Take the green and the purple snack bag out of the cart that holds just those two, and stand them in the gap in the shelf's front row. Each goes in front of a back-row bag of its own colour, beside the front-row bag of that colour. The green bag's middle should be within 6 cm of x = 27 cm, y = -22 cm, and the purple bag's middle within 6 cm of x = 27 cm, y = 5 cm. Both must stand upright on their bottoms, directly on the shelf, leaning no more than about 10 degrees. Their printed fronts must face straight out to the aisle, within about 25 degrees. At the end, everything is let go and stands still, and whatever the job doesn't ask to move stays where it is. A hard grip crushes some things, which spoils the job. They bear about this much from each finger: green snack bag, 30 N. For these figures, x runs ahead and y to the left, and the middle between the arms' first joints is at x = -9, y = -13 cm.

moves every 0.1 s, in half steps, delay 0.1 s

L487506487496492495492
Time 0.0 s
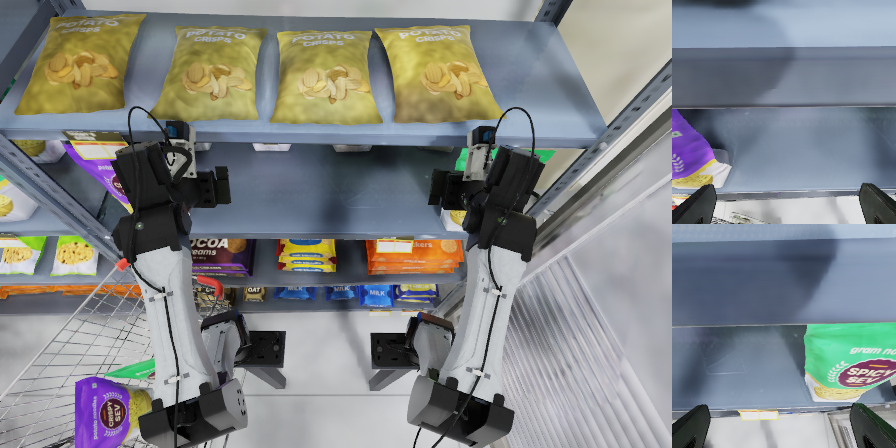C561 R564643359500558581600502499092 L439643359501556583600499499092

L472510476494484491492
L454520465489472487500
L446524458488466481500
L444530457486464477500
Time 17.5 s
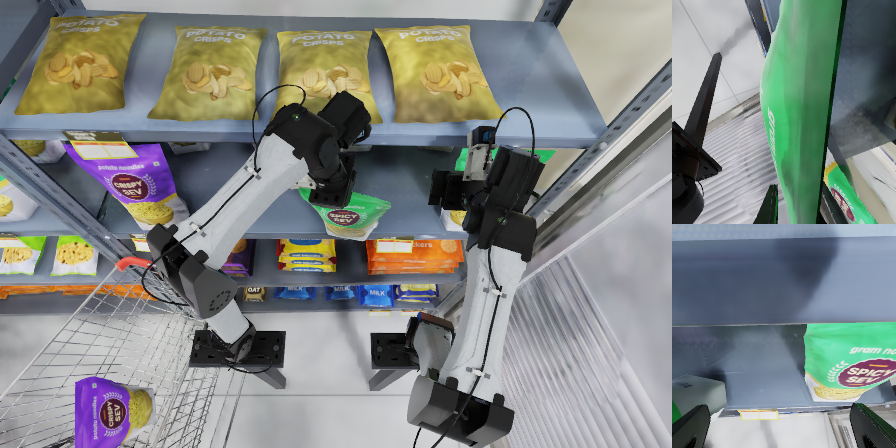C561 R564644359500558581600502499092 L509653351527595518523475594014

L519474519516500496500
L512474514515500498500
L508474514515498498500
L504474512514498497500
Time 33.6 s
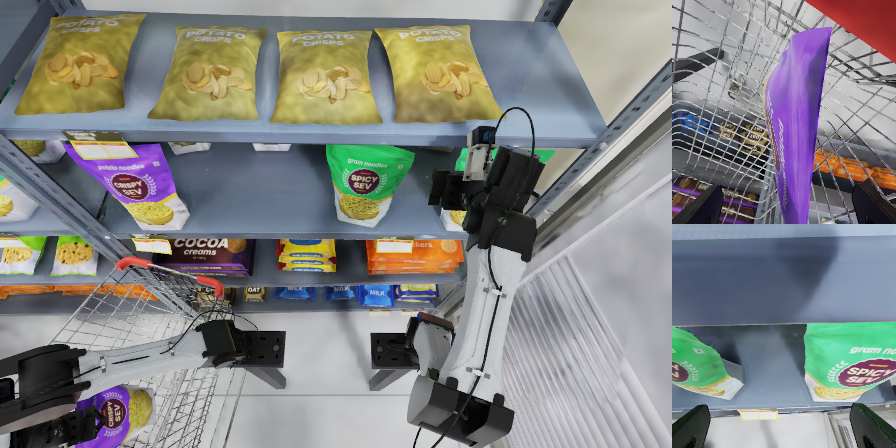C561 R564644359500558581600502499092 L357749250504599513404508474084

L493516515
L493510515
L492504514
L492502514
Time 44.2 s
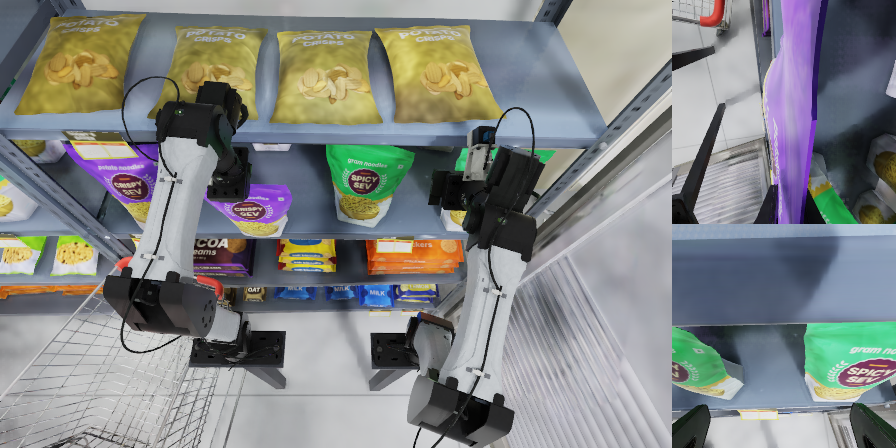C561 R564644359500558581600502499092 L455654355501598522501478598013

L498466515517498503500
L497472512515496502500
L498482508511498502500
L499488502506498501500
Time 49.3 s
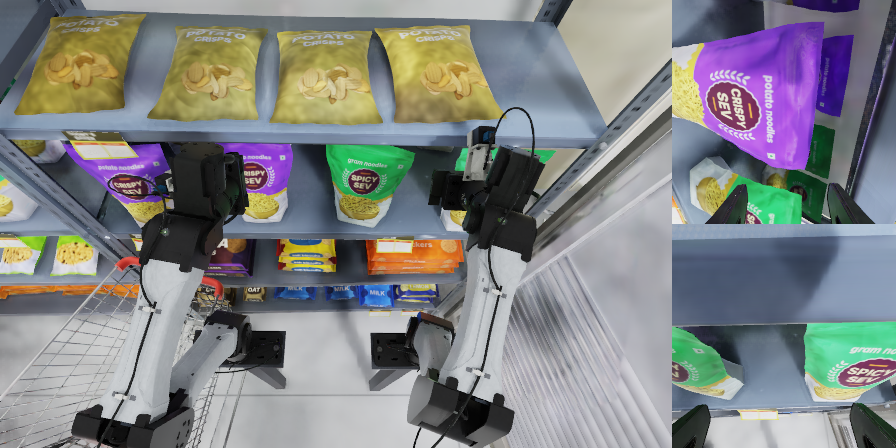C561 R564644359500558581600502499092 L455637358501549587498413549052

L502534482487500502500
L504538486486500503500
L504536486487500502500
L501536487487500502500
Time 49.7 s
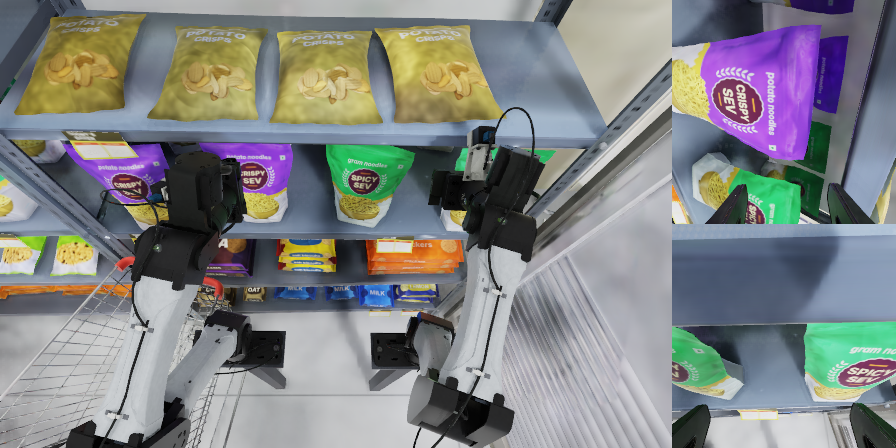C561 R564644359500558581600502499092 L455636354501548588498412548052

L501538487486500503500
L501538491486502503500
L502538497486502503500
L502538501486500503500
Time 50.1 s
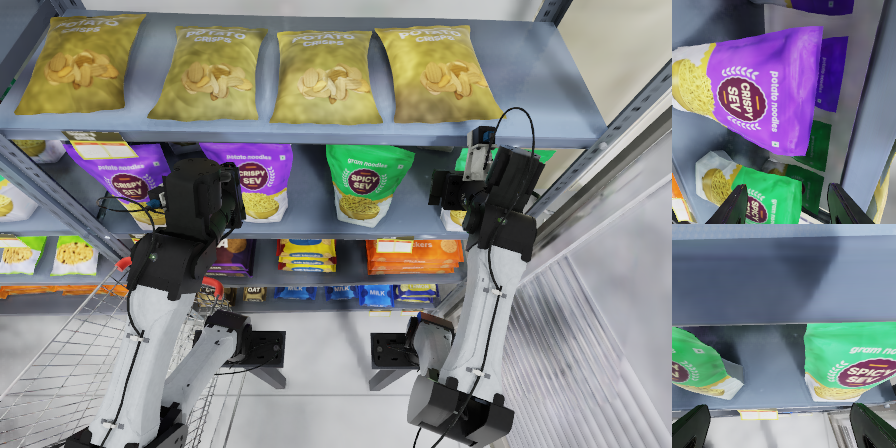C561 R564644359500558581600502499092 L455636352501548588498412548052

L502540504486500503500
L502538504486500503500
L502540504486502503500
L502538504487502502500
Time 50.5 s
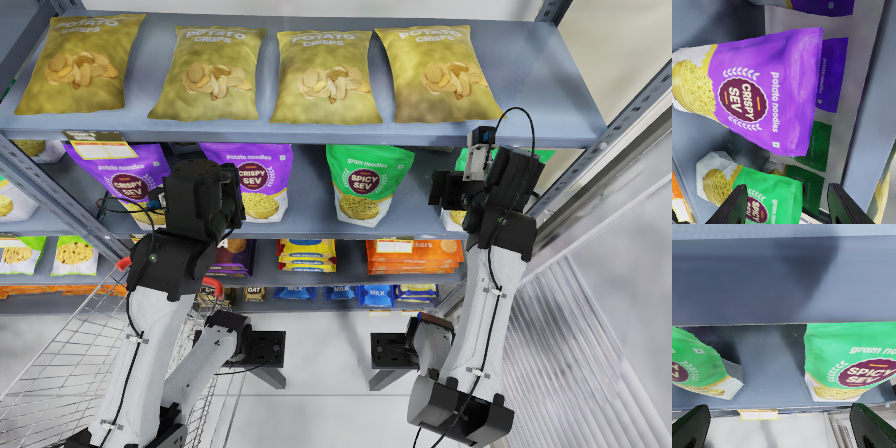C561 R564644359500558581600502499092 L455636352500549587498413549052

L504534505489502503500
L502528504490502501500
L503518502
L503508499
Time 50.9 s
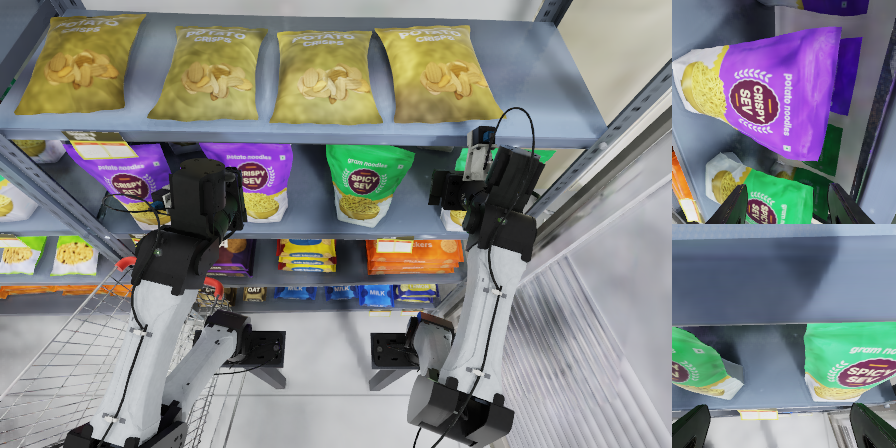C561 R564644359500558581600502499092 L455641353500553585499415553052

L503504499
hold
hold
hold
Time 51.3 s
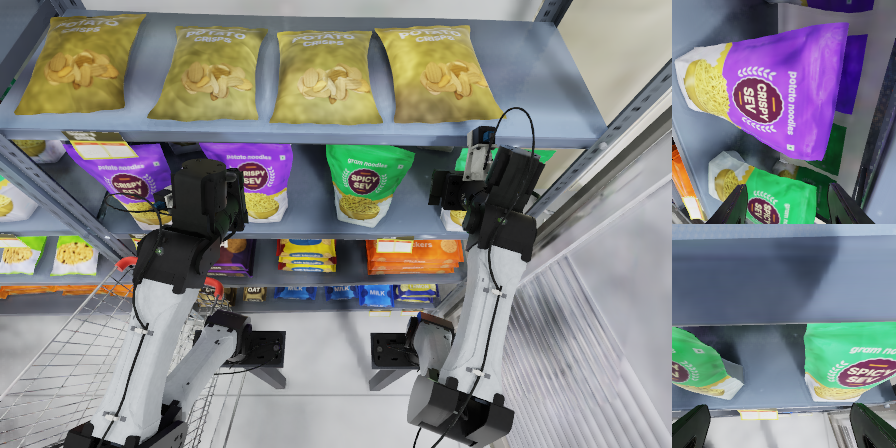C561 R564644359500558581600502499092 L455641353501554584499416554052

hold
hold
hold
hold
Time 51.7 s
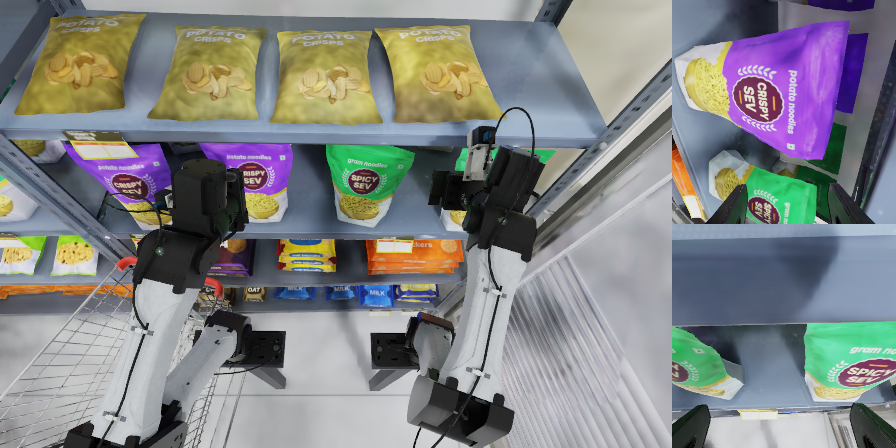C561 R564644359500558581600502499092 L456641353501554584499416554052

hold
hold
hold
hold
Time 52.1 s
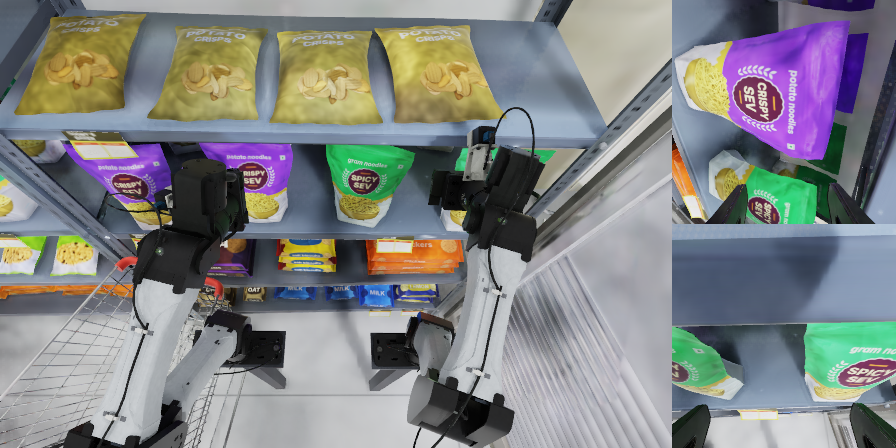C561 R564644359500558581600502499092 L456641353501554584499416554052

hold
hold
hold
hold
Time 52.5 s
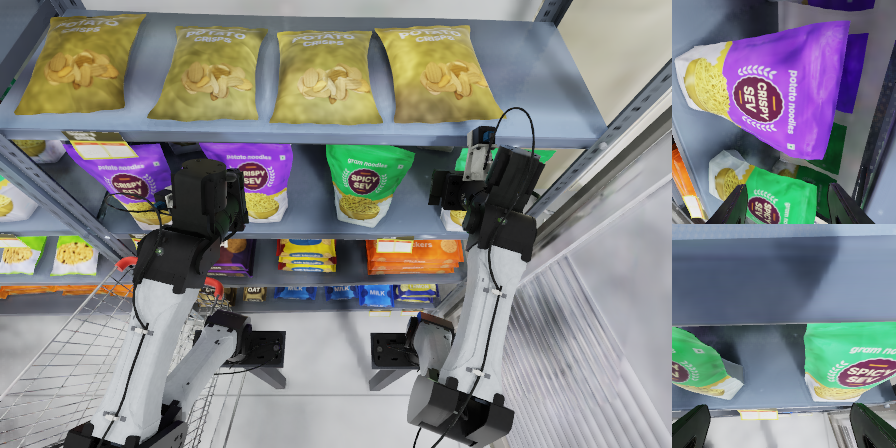C561 R564644359500558581600502499092 L456641353501554584499416554052

done
